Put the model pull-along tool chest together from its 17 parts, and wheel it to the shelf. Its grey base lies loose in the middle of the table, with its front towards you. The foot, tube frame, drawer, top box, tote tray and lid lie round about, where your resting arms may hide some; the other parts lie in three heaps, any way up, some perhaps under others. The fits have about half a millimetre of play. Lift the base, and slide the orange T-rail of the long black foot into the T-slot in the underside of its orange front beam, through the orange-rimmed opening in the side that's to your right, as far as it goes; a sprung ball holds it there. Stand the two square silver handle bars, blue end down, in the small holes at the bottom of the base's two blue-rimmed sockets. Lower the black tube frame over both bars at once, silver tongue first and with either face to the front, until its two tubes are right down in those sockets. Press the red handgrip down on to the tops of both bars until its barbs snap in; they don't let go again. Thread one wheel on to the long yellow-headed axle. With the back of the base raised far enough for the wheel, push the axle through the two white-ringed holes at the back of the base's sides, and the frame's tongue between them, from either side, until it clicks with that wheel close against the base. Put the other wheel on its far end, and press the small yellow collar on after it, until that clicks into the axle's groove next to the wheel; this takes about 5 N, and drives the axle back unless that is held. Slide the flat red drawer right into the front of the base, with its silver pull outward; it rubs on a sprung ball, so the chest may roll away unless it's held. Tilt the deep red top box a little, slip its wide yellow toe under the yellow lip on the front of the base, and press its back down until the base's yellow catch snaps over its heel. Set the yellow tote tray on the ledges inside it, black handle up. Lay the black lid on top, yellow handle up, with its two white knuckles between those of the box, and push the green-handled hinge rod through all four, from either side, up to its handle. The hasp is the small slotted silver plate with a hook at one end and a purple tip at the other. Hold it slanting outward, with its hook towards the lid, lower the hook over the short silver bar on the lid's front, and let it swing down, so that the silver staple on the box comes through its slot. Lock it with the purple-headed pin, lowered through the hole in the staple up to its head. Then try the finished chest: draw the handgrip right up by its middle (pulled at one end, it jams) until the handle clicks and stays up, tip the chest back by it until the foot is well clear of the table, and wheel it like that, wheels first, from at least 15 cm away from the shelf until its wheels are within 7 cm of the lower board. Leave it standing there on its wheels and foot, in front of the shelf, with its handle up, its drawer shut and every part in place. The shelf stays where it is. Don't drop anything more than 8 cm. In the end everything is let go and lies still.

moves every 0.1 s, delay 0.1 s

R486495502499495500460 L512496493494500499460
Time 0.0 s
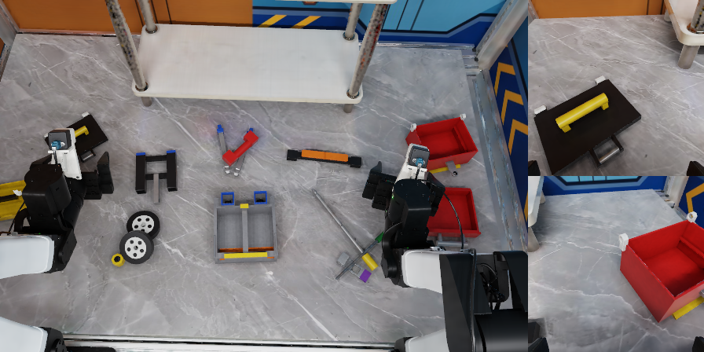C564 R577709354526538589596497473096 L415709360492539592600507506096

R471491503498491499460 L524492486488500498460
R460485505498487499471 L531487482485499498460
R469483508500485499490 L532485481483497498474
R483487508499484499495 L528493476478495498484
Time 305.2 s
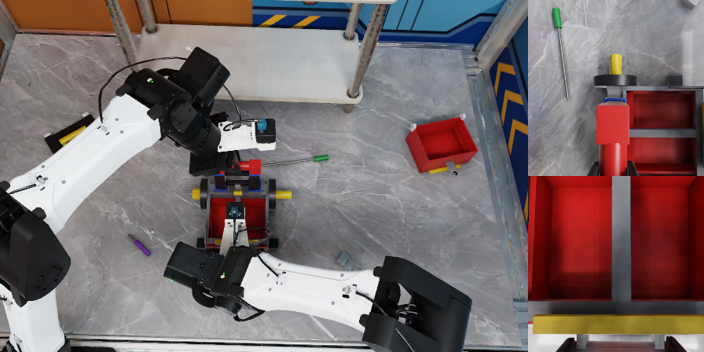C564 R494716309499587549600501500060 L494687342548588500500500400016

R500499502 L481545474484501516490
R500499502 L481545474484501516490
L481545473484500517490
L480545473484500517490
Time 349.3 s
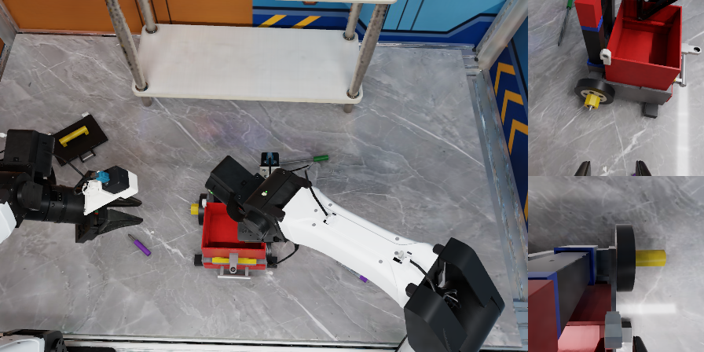C564 R509703320504596528600497498018 L451690322577561515519500402030

R491462502506501505500 L456510502496502517500
R491459501506502506500 L455510501495503518500
R492456500507502506500 L454510501495503518500
R493453499507503507500 L454511500495502517500
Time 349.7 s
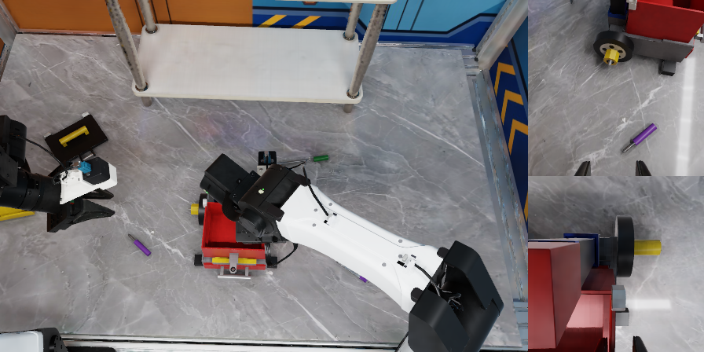C564 R509698318505596527600495499018 L437692326567573514520501402030

R494460501507503507500 L454511500494502517500
R495468504507503507500 L454510500494502517500
R495475506507503506500 L454509502494502517500
R493477507507502507500 L454509501494501517500
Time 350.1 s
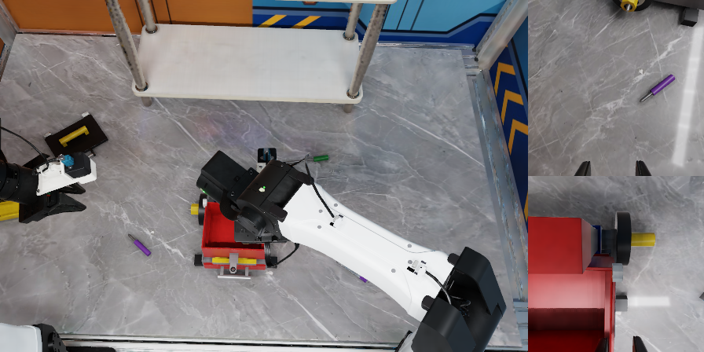C564 R509693316505596526600495499018 L423695329555583513520502402030

R492477508508502507500 L453510501493501518500
R491477509508502508500 L453510501493501517500
R492479508508502507500 L452509502493500517500
R495485507506502505500 L452509502493500517500
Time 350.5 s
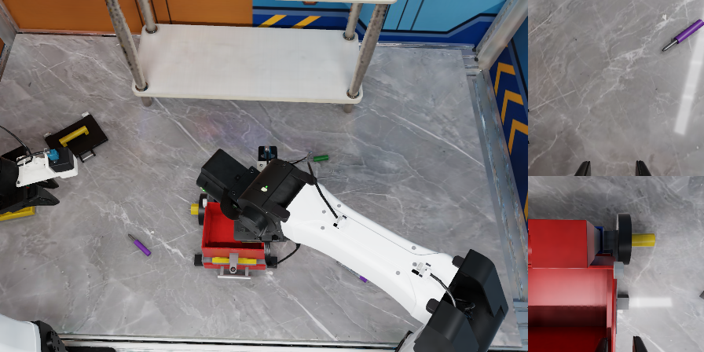C564 R508690317503596528600497498018 L409698333540591511521502402030

R497493505504501502500 L453508501493500517500
R498499504 L452508501493500517500
R499501503 L451509502493500517500
R499501502 L453508502493500516500
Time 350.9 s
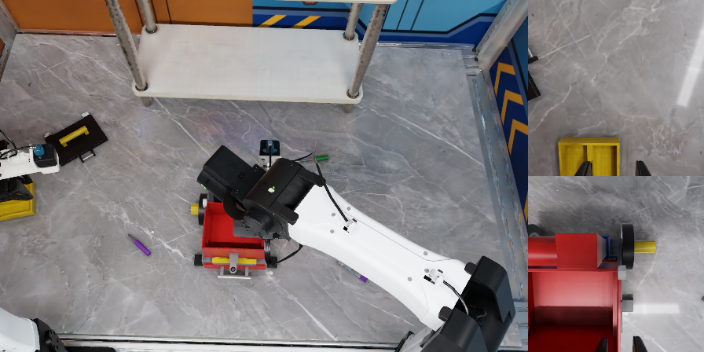C564 R507687318501595532600500497018 L395700336526596508522502403030

L465506501494500513500
L470504501495500511500
L473503501496500510500
L473503501497500510500
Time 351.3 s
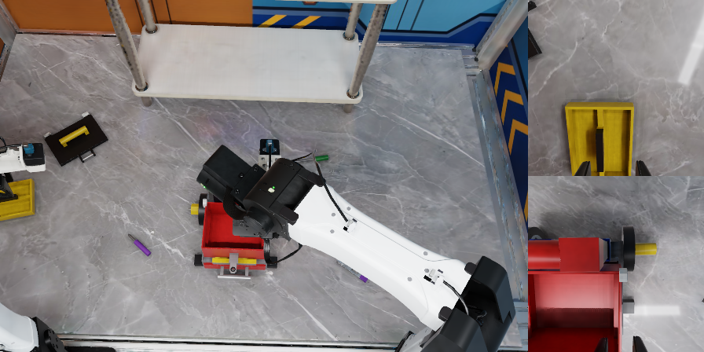C564 R507687318500594533600501497018 L386702337514599504523501403030

R500502499 L475504500497500509500
L478503500497500507500
L480502501497500506500
L482502501497500506500
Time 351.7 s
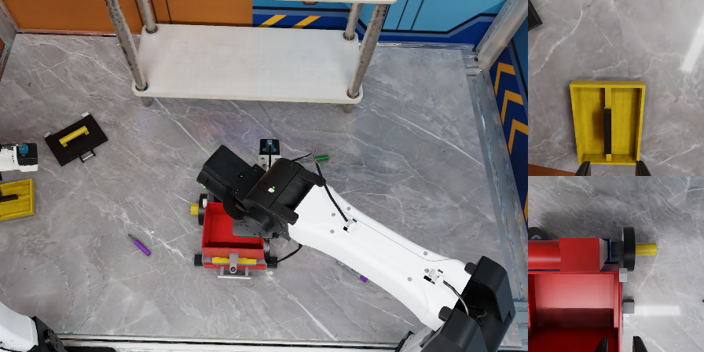C564 R507687318500594533600501497018 L380703338508600503523501403030

L484502500497500506500
L485501500498500505500
L485501500498500505500
L487501499498500504500
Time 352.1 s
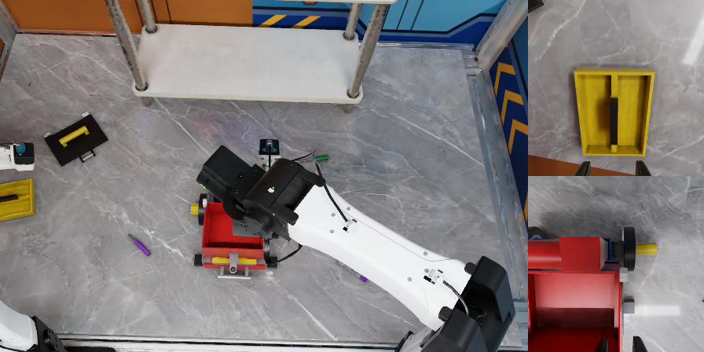C564 R507687318500594533600501497018 L377704339504600502523501403030

L490501499498500503500
L493500498498500502500
L493500499
L494500498
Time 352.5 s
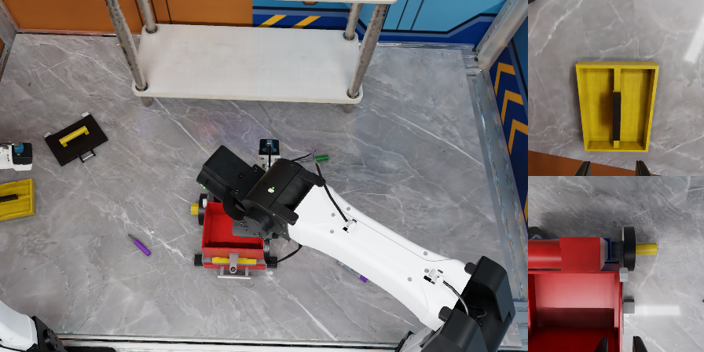C564 R507687318500594533600501497018 L376704339503600502523502403030

L494500498
L495500497
L497500498
L499500498
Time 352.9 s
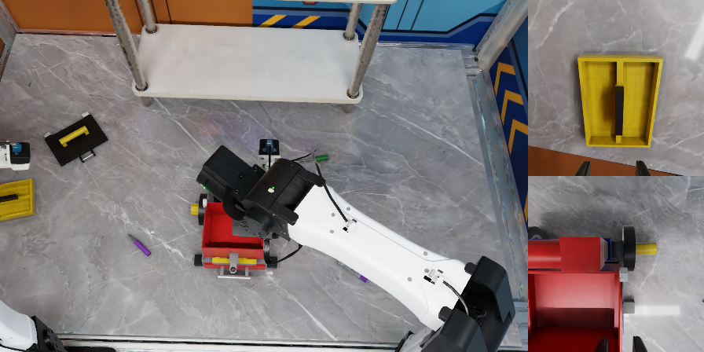C564 R507687318500594533600501497018 L374704340501600502523502403030

L501500497
L502500497
L502500498
L502500499
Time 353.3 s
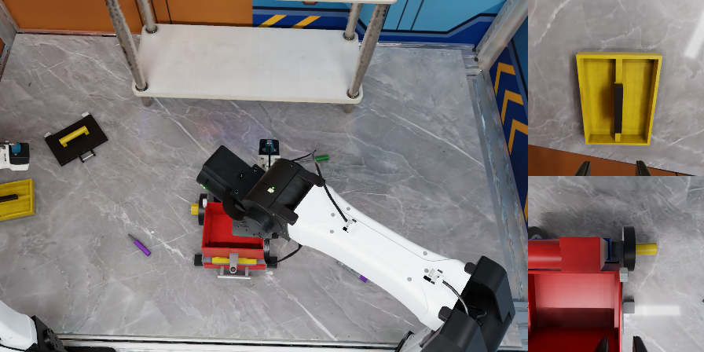C564 R507687318500594533600501497018 L374704339501600501523501403030

hold
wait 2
L503513500
L504523500
L505528500500500501500
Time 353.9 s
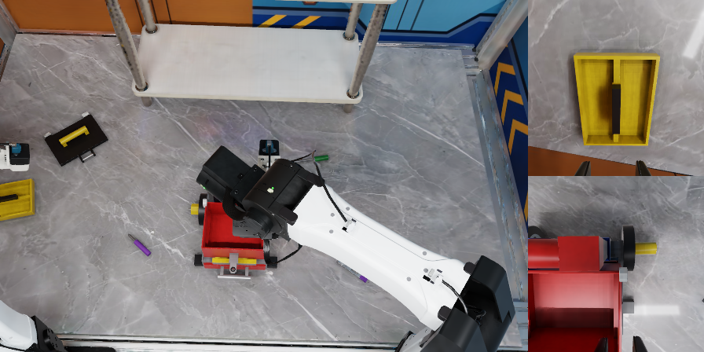C564 R507687318501594533600500497018 L374705339501600500523500403030

L503527502
L500524505
L500522506
L501518505
